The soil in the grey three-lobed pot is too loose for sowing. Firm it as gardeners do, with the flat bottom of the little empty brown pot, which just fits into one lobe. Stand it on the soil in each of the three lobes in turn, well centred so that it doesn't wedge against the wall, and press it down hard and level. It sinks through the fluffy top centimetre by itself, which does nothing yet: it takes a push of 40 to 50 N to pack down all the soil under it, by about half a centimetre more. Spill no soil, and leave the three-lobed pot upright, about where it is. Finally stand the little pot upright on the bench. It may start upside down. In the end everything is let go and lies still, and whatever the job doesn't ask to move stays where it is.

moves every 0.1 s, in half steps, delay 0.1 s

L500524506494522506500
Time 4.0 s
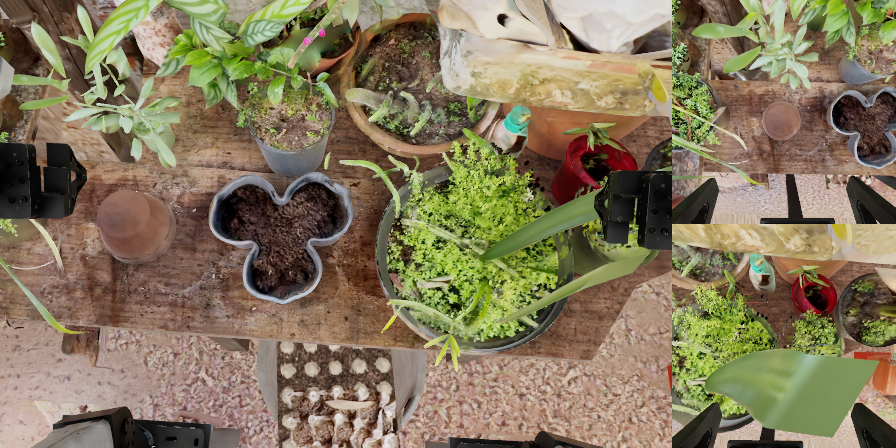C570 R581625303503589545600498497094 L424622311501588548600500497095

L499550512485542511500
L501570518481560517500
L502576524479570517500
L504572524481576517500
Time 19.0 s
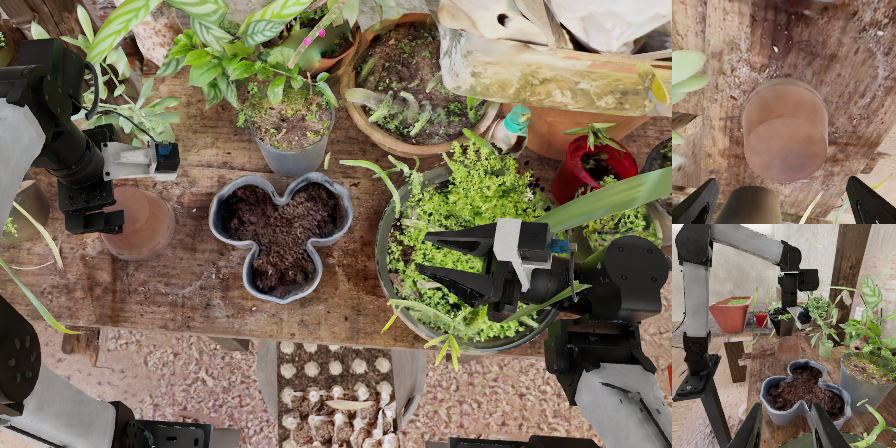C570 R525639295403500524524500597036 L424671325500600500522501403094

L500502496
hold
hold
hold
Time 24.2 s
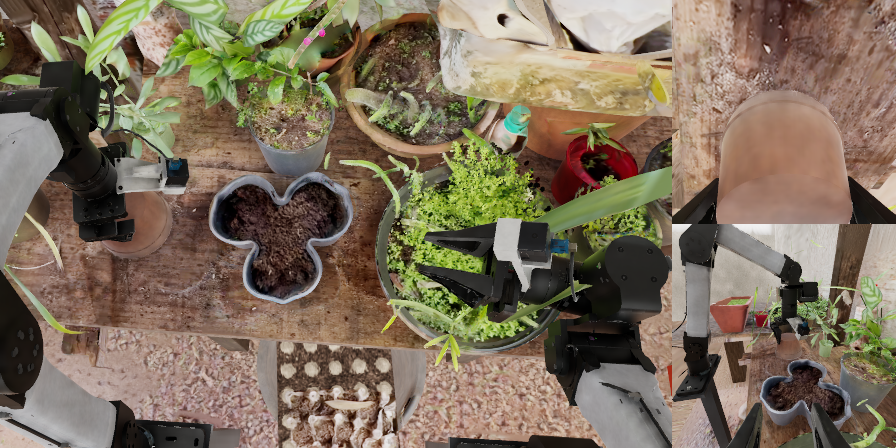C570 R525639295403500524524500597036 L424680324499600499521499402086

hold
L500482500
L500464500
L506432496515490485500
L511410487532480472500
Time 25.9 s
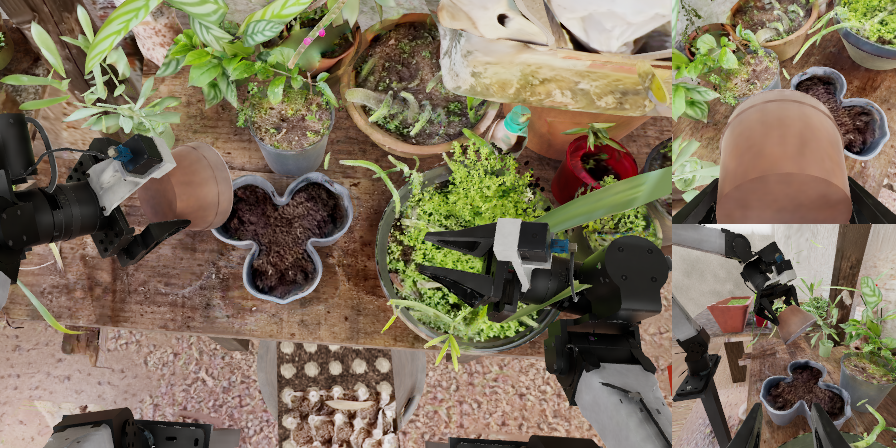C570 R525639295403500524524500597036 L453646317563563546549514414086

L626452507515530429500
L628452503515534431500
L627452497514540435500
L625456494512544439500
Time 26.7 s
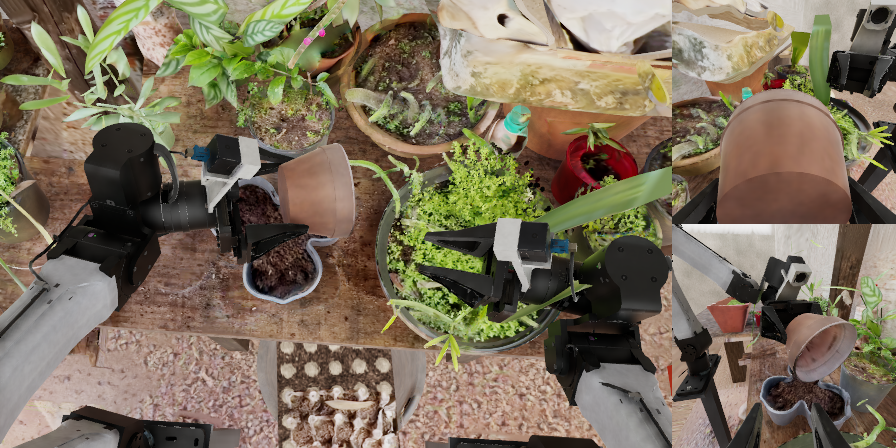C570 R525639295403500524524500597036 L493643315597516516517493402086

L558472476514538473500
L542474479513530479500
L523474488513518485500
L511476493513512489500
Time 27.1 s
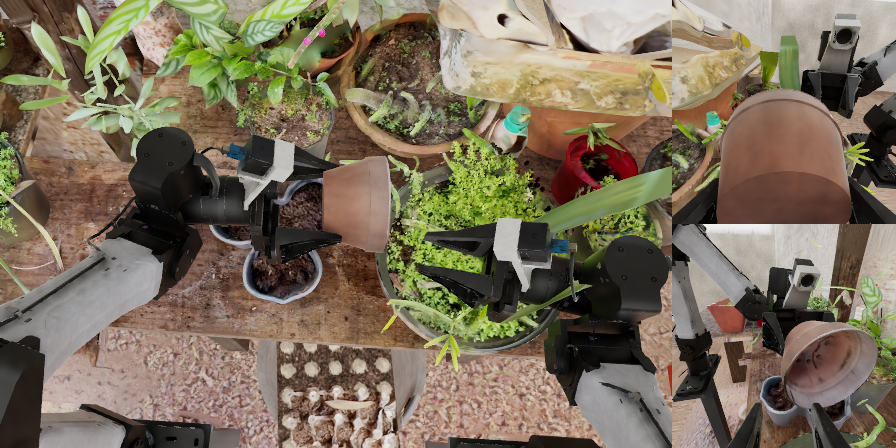C570 R525639295403500524524500597036 L503641312600505499500492400086

L502482498513506493500
L502492500508504495500
L500496502506504496500
L500496502506504496500
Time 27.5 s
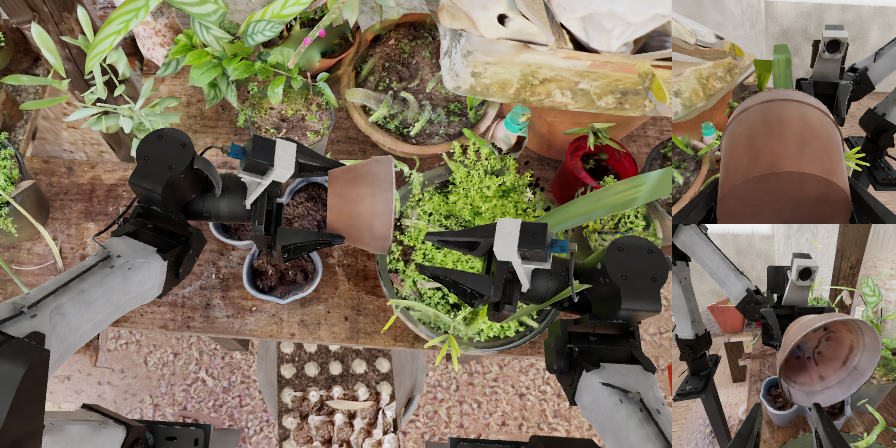C570 R525639295403500524524500597036 L504639311600502497497495400086

L500498502506502496500
hold
hold
hold
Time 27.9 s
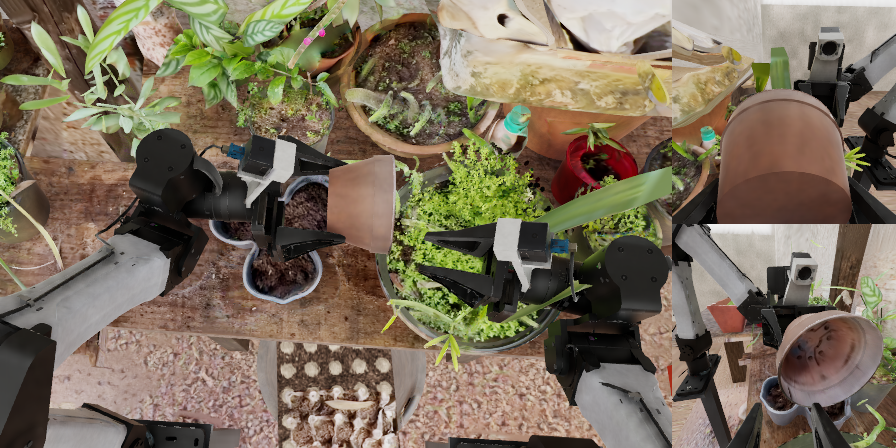C570 R525639295403500524524500597036 L504639311600500495495498400086

hold
L500506500
L500506500
R481500507500500498525 L500504500
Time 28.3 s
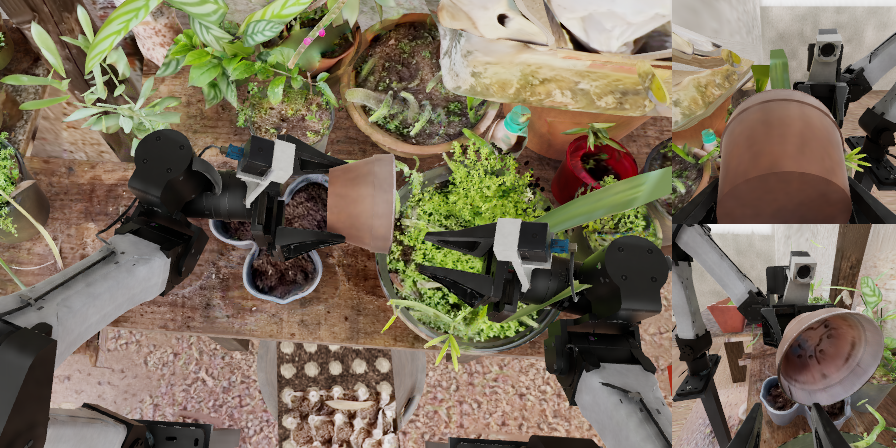C570 R525639295403500524524500597036 L504638311600500495495499400086

R463498514498500498525 L500504500
R447496518500502498514 L500504500
R444492530502506498500 L500504500
R448488531506510498500 L500504500
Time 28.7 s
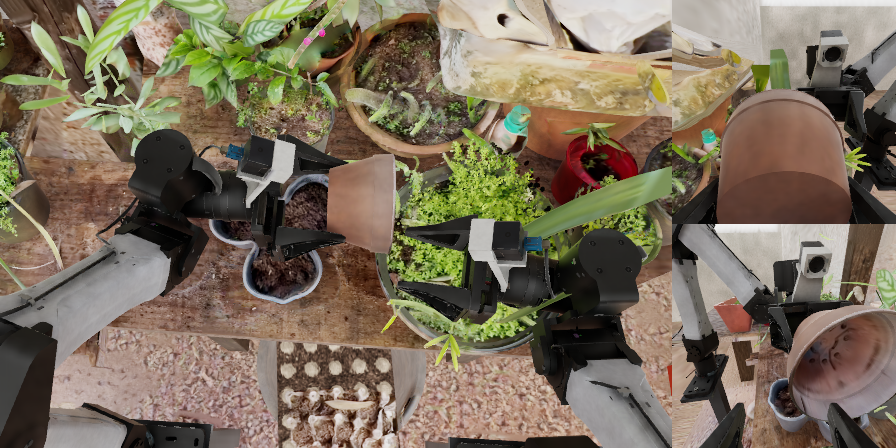C570 R518640294402502519519504598060 L504638311600500495495499400086

R454486527508512499500 L500504500
R468482522510512501500 L500504500
R481480519510510501500 L500504500
R491478519510510501495 L498504500
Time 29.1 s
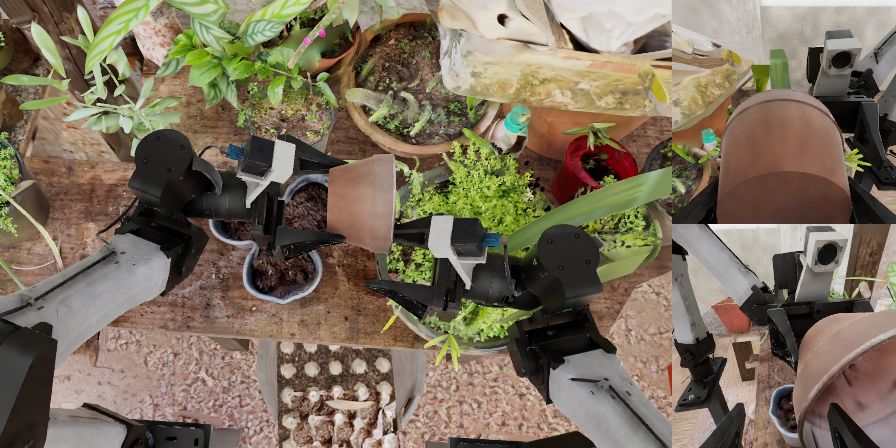C570 R511642294402504520520505598061 L504638311600500495495499400086

R497478516510508501495 L498504500
R499478514510506503483
R499478512510504503485
R499478510510502503476
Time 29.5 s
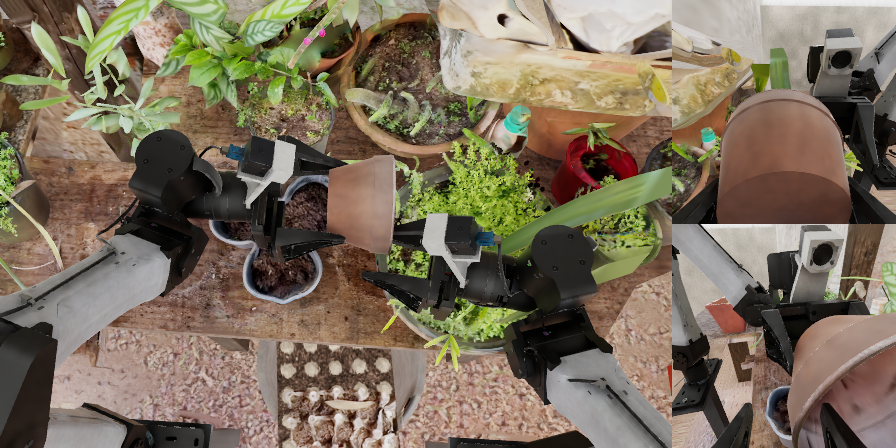C570 R510642295403504522522505597046 L504639311600500495495498400086

R499478510510502501483
R499480508508502501465
R500486506506502500473
R500496502502502500491
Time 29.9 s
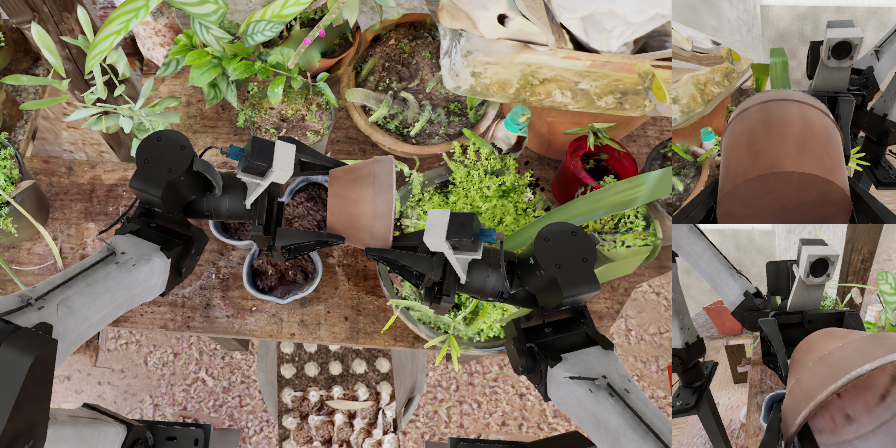C570 R510640297403503523523502597006 L504639311600500495495498400086

hold
hold
hold
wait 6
L500500500500500500514
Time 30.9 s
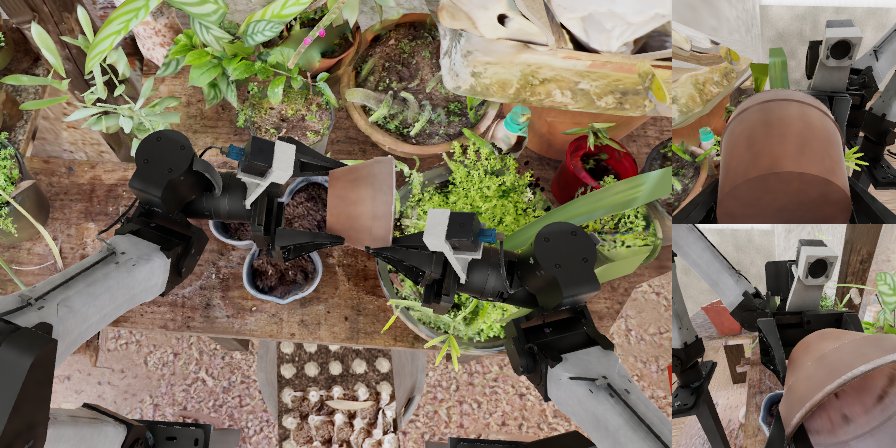C570 R510640297403503523523501597003 L504639310600500494494497400086

L502500500500500500509
L502500500500500500506
hold
hold
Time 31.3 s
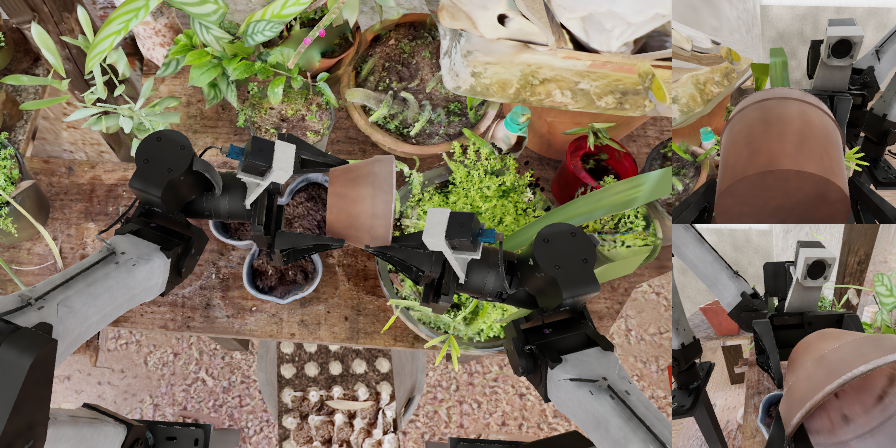C570 R510639297403502525525501597003 L504639311600500495495497400094

hold
L492500501
L484500501
L450500501
R502500498 L414500502
L404494499482490503500
L412482490464480506500
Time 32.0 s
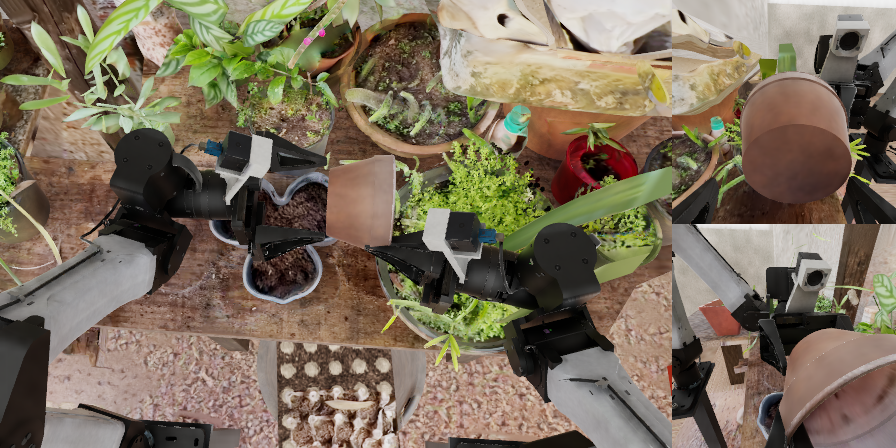C570 R510639297403502524524501597003 L496641314600501500500494400094

R494502506490506493497 L429480483445474506500
R487504511483512485497 L433490487431468507500
R481510521476520476497 L432512499419460509495
R478522525470524468497 L432524503413456508495
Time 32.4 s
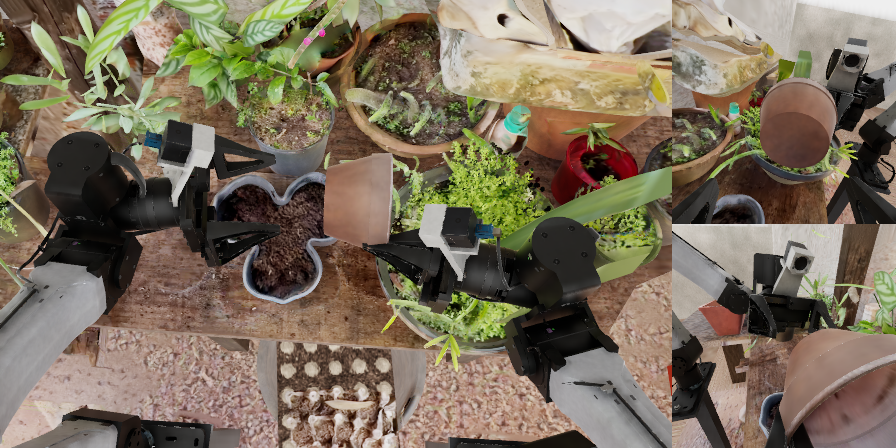C570 R508637297403505525526502597003 L483636313599505514515476404094

R478546531465526458497 L434526504413454508495
R480560533463526451497 L434520504415454506495
R480568531464524443497 L436512504419454507495
R482578529464522439497 L438510502421452507495
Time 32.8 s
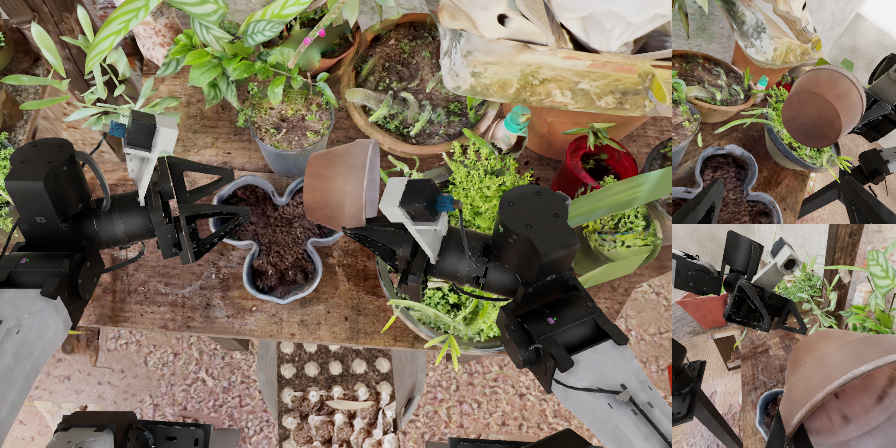C570 R503636301408523533535507593003 L472640314592519534538443427086

R484582527468518434497 L440512498421452507495
R488584523473516430497 L440514496423452507495
R491584519477510424497 L440514496425450507495
R493584516479506422497 L442516496427448507495
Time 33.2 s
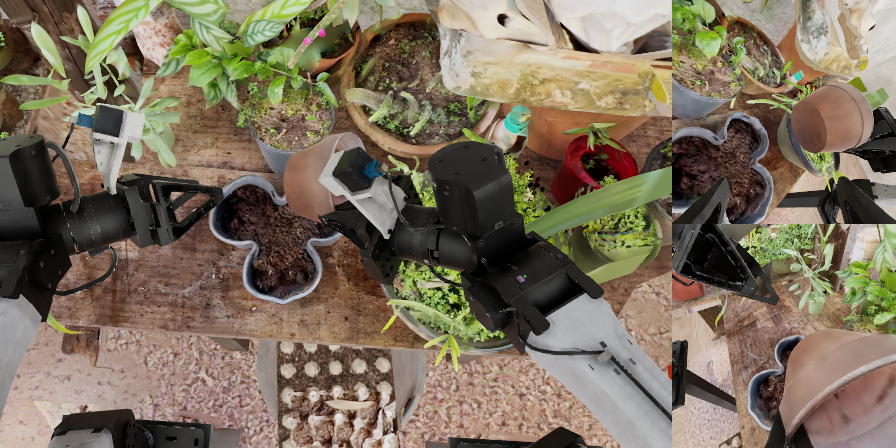C570 R497641306420550534543508590003 L463642316581537545555425463079

R497584514481500419497 L444518496427448509495
R503586510484496417497 L444520496427448509495
R508586507484490413497 L444522498427446509495
R514586503486486411497 L444524494429444511495
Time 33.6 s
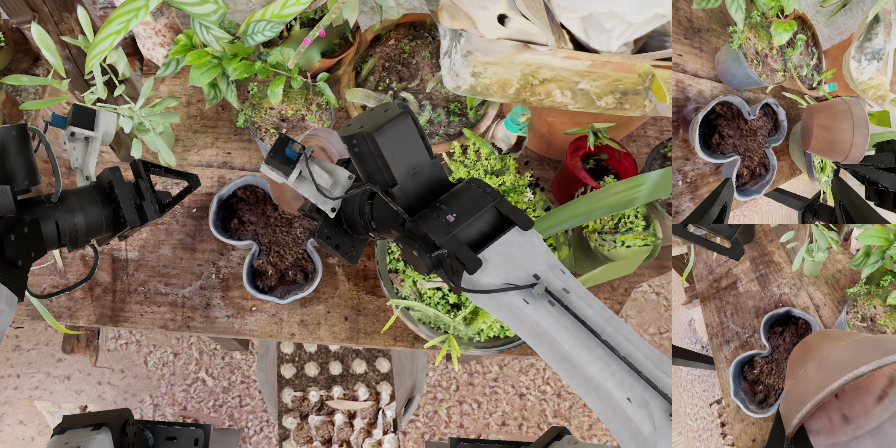C570 R491648311442576529543498590003 L455645316567557547564423503072

R518586499488480409497 L446524494431444511495
R526588494488476407497 L448524492433444513495
R535582490488474413497 L454522493439450514495
R541574487489474419497 L461520489445454512495
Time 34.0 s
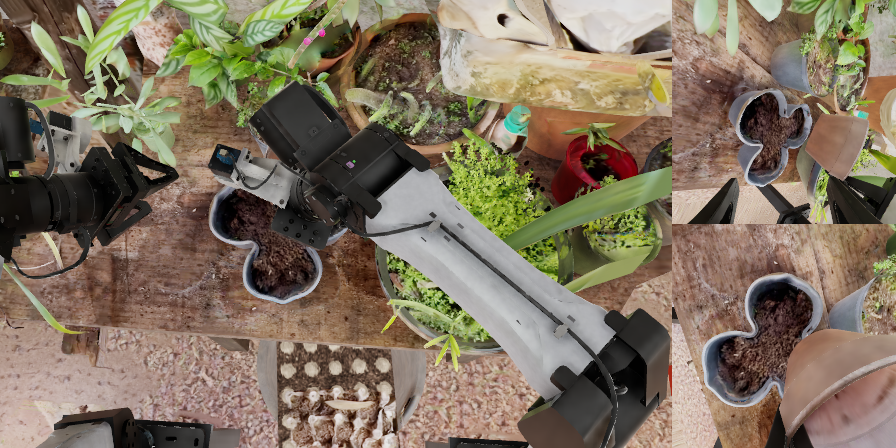C570 R487657315471593523531486594003 L446649317550576541563435543064

R545558483491478431497 L473514488455464511495
R543544483492482443497 L481508487465472508495
R539532483493488459497 L489500487478482504495
R533524484492492471497 L495496490488488501495
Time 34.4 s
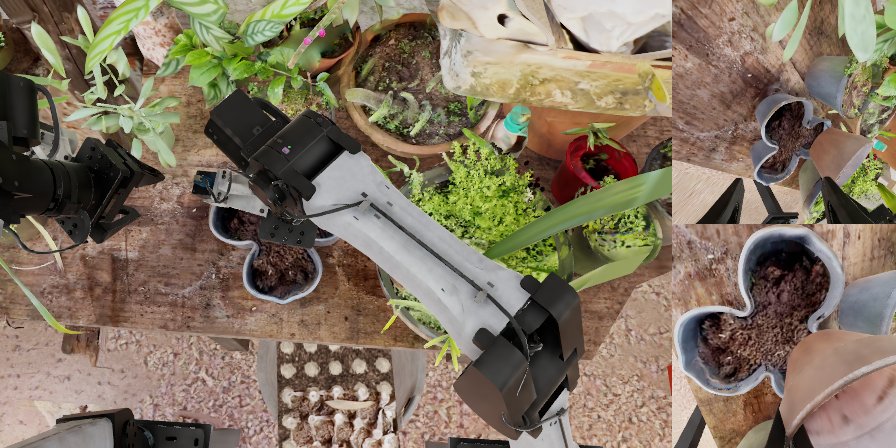C570 R488663315494598520518481597003 L442652317540586531557450565057

R529520484492496477497 L501492492494492500495
R523520486493496481497 L502490494496496500495
R519522487493496483497 L504488494498496500495
R519524487493496483497 L504488496498498498495
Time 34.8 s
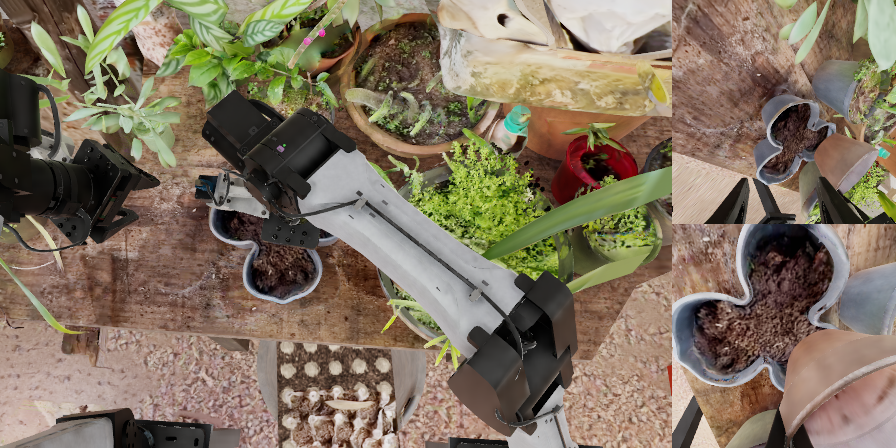C570 R490663315498598520515480597003 L441652316538588529556453569050

R515522487493498487497 L504490498498498498495
R511516489495498492497 L502492498500498498495
R507506492 L502496498500500498495
R504504496 L502498498500500500495
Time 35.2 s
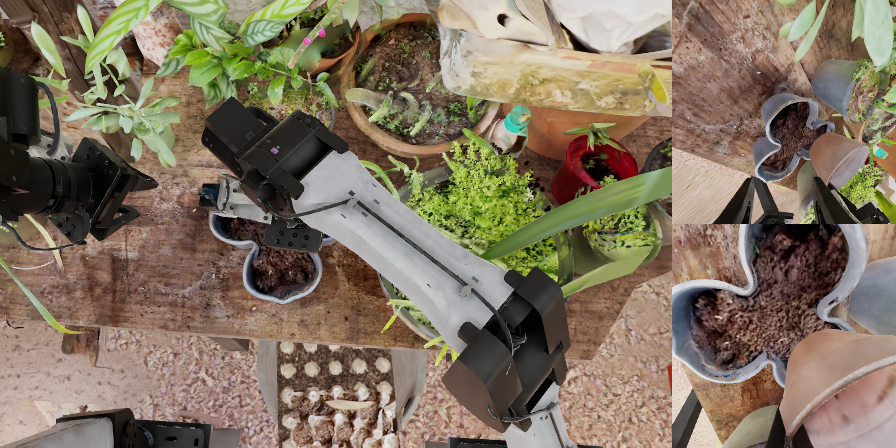C570 R491666314503598518513482597003 L441651316538588529555454570043

R504504498 L502498498500500500495
R502504498 L502498500502500500495
L500498500502500500495
L500498502502500500495
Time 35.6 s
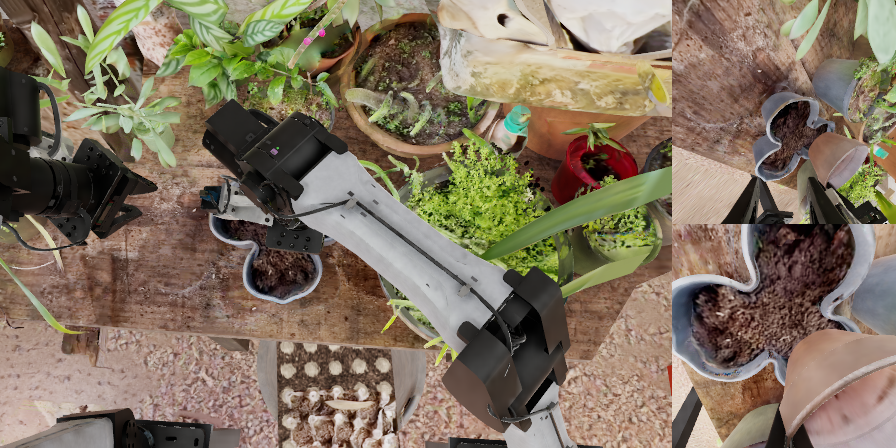C570 R492666313504598517513483598003 L442651316538588529555454570035

hold
hold
hold
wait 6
R502518500
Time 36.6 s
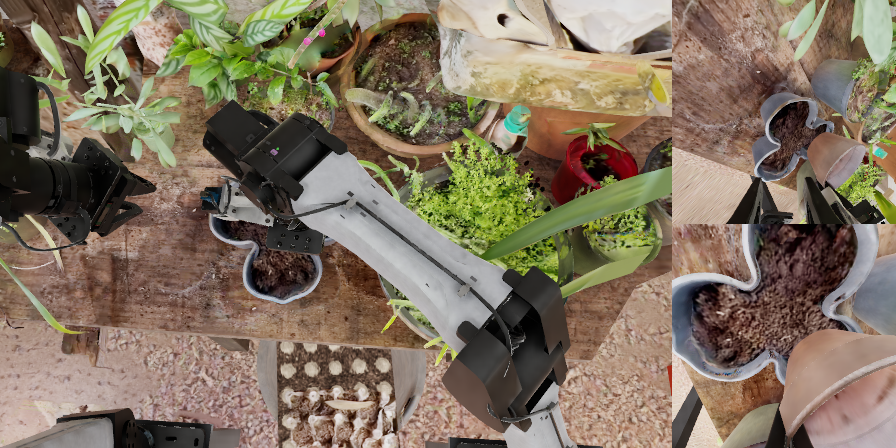C570 R492667313504598517512483598003 L442651316538588529555453570032

R506540500504500500497
R504550500
R498538506508500505497
R489508513509500509497
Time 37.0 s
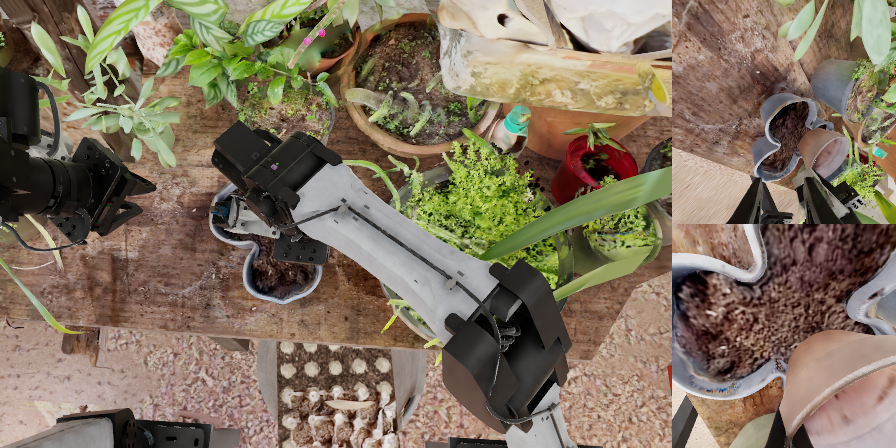C570 R494676312508598515512484598003 L442651316538588529555453570032

R489498509507500511497
R491496507505500508497
R491496507504500506497
R491494507504500506497
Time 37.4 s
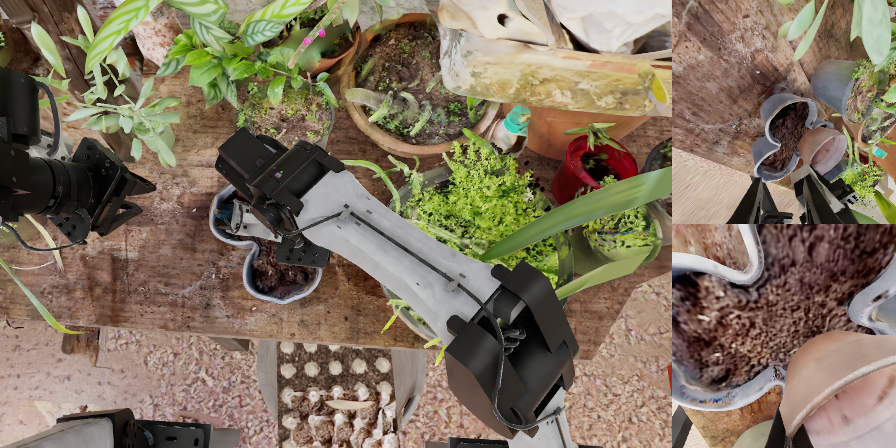C570 R494677312507598517512482598003 L442651316538588529555453570032

R491494507504500506497
R491494507504500506497
R491494507504500506497
R491494507504500504497
R492494505
R492494505
R494494506
R494496506
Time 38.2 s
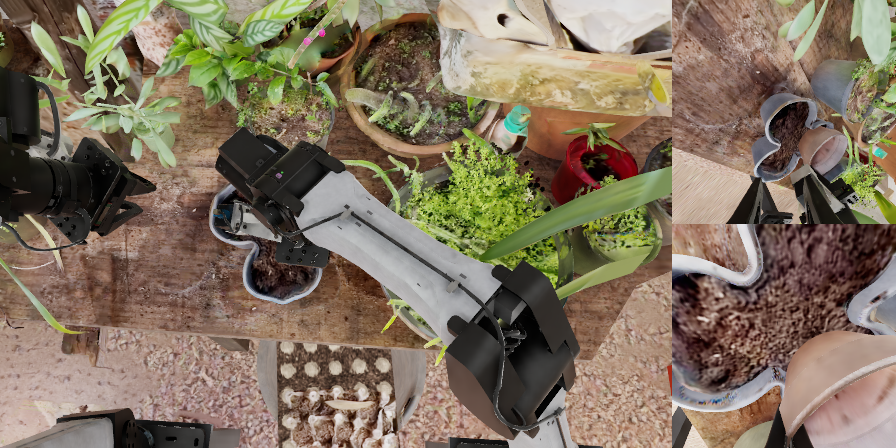C570 R494677313505598518512481597003 L442651316538588529555453570032

hold
R506498494
R506498494
R506498494
R506498494
R506498494
R504498496
R504498498
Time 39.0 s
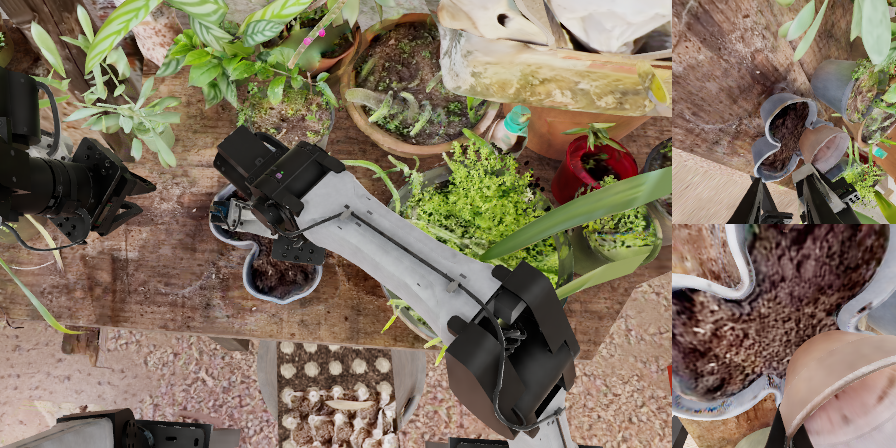C570 R492677314504598520513480597003 L442651316538588529555453570032

R502496498
hold
hold
hold
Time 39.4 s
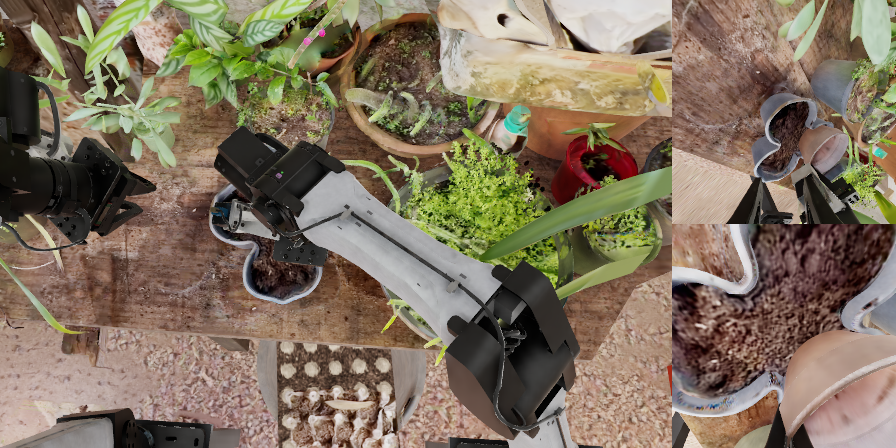C570 R493677313505598519512481597003 L442651316538588529555453570032

R498496502
R498496502
R498496502
R498498502
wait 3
R498500502500500502533
R498500502500500502533
R498498502500500502523
hold
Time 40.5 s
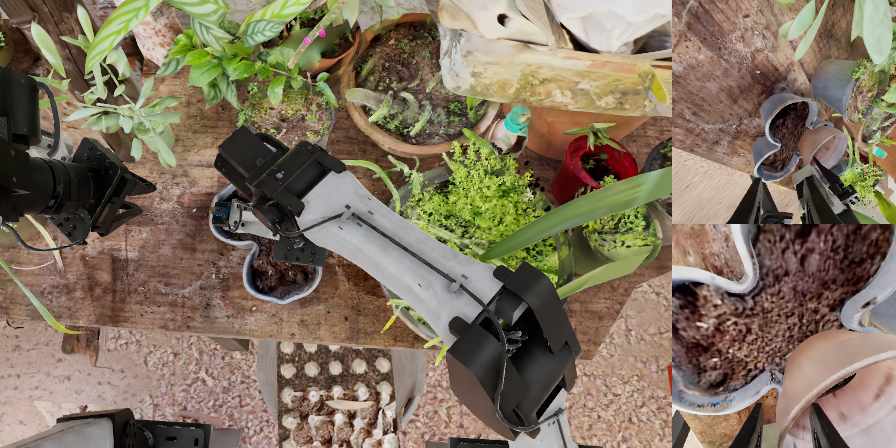C570 R493677313504598519512480597035 L442651316538588529555453570032

R496464496498500500500
R495430490496500500500
R503420484496516504500
R520440473490532503500
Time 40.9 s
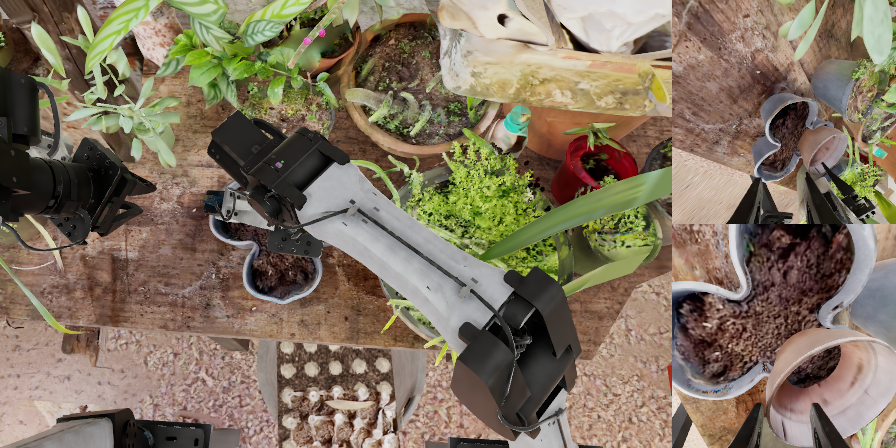C570 R491668315500597522514478597035 L442651316538588529555453570032

R543464459484544503500
R551466459486552505500
R561460462489556509500 L542504505488496501495
R571462463491558511500 L584508510476490502495
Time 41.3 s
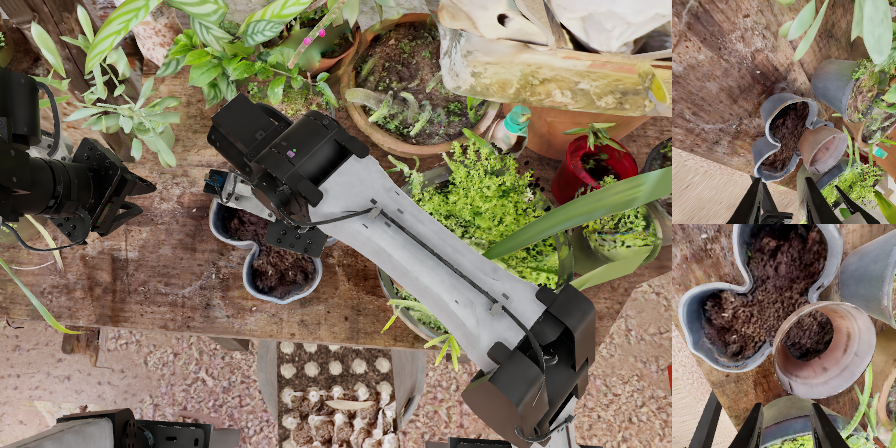C570 R494658311499598520531481593035 L442651316538588529555454570031

R585472464489560511500 L611514518468484506493
R591480462489560511500 L605516525465472510495
R597486460489558511500 L589520524465464516476
R603488459489558511500 L581522524467462520478
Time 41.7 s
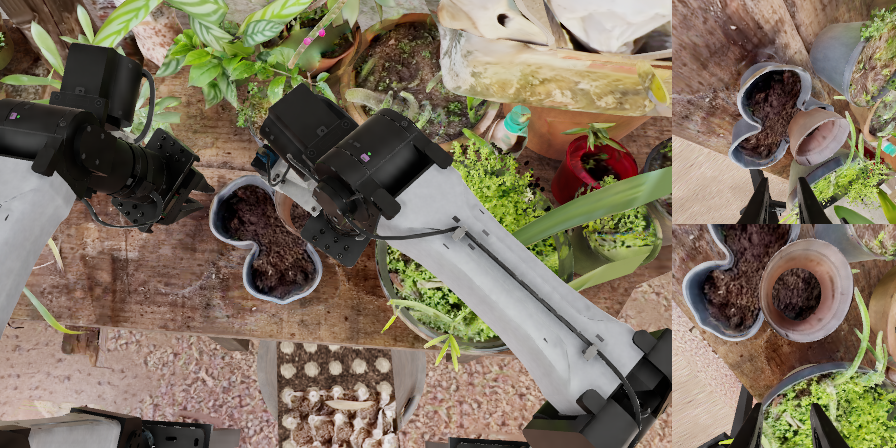C570 R507650306496598519556486582035 L462653317537592516556465575015

R611490457491556511500 L575524523470462524493
R617494456491556511500 L569528521472462526500
R615500456489550511500 L561532516474464528500
R607504459489544509500 L553534516476464530500
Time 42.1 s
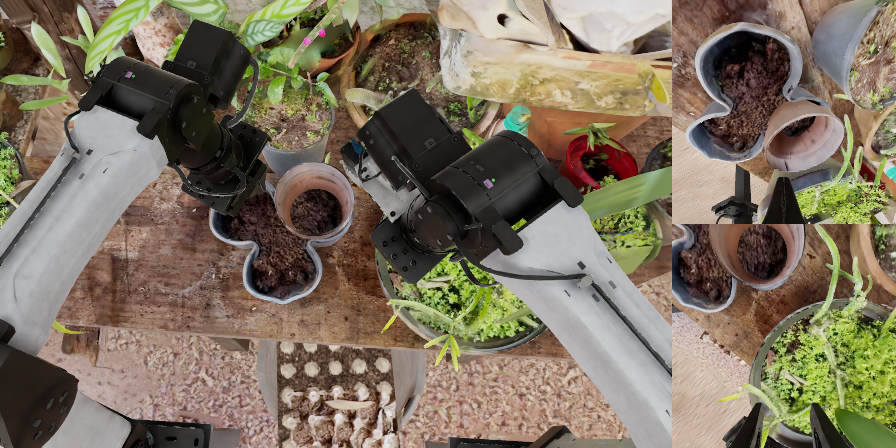C570 R526644299494598521577492563035 L478656321527596508548480585000

R576512469489532507500 L545538515480466533500
R550520475488522503500 L541540513482466535500
R525522484488514501500 L528538508486470535500
R517524489488510501500 L518536507488472533500
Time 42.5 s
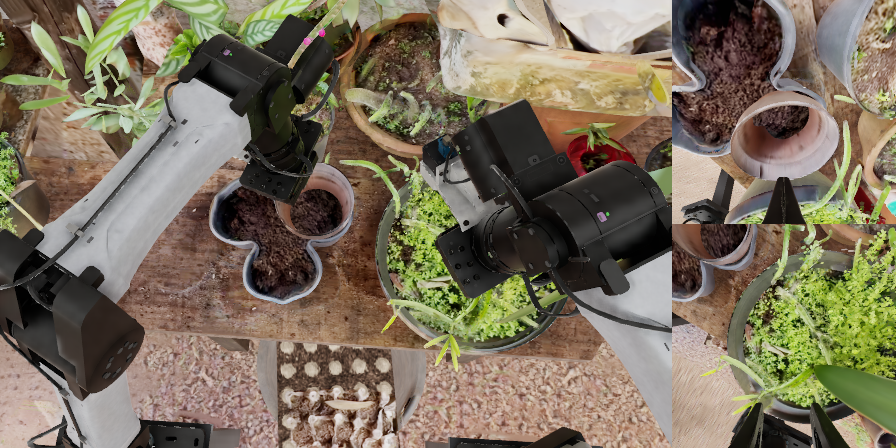C570 R538642295492597522587496549035 L490661325515599502539492592000

R511524493490508499500 L500530502492478530500
R507522492490506499500 L492524501492482526500
R502522494490504497500 L484518497495486520500
R502522494490504497500 L484512499495490516500
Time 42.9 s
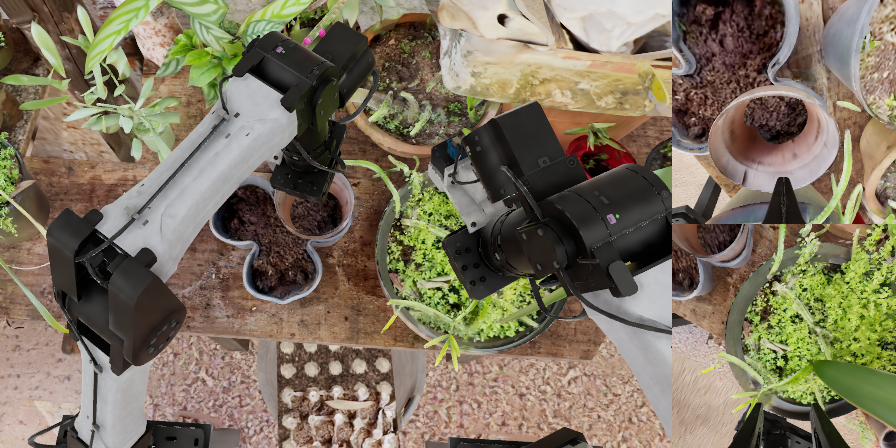C570 R540642295491597521588497548035 L494664326506600501532497595000

R502522494490504497500 L482512497495494514500
R502522496490504497500 L484512497495496512500
R502520496492504497500 L486512497495498510500
R502514498494502498500 L488512497495498510500
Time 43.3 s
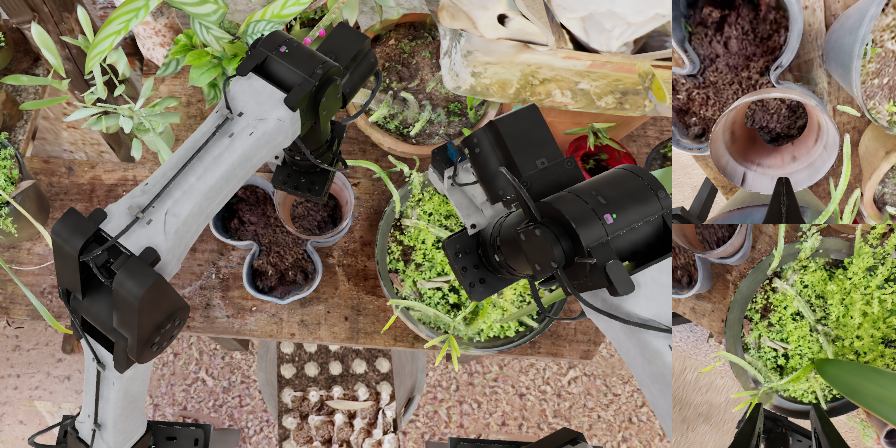C570 R540643294492598520588498547035 L494664326504600501529498596000

R502512500 L490510497495498510500
R500506502 L492508499498498506500
R500504502 L494502498
L496498498
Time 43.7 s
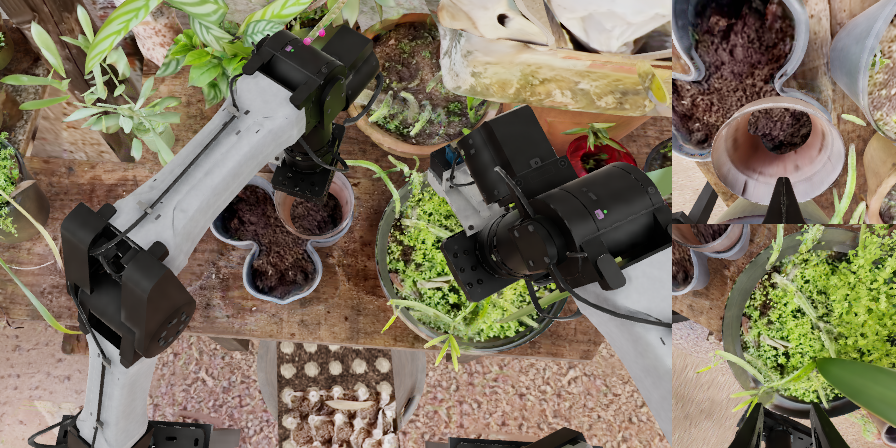C570 R540645294493598517589498546035 L493666326500600499528501596000

hold
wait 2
L502536496
L505574492
L506596496
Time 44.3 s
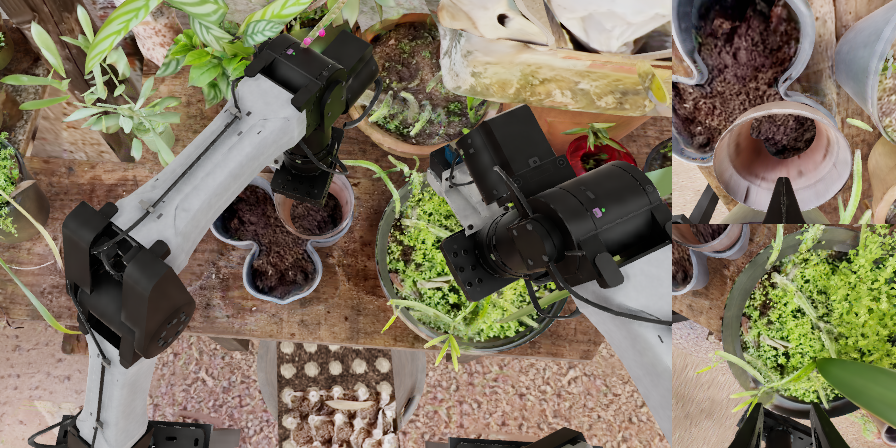C570 R540645294493598517589498546035 L491670324498600496528504596000

L517588513509500493500
L524566526515500487500
L524554530517500487500
L520550525513500489500
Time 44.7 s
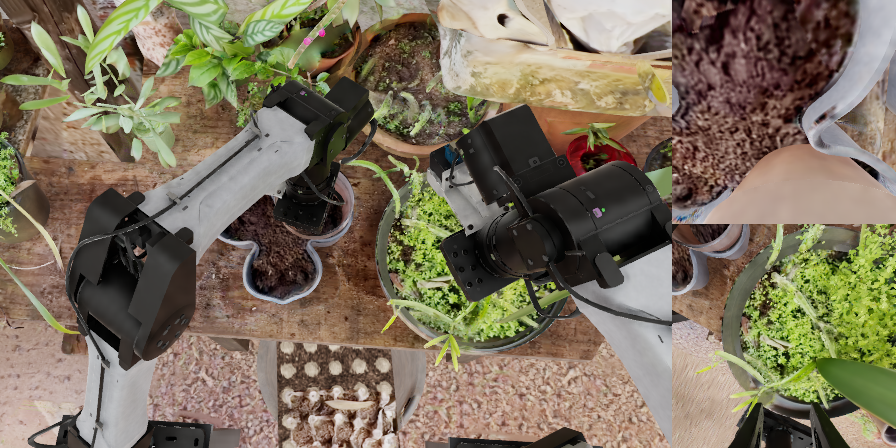C570 R540645294493598517589498546035 L490686322495600493528508596000

L518546523513500491500
L519568521511500493500
L517594519508500495500
L517622519506500494500
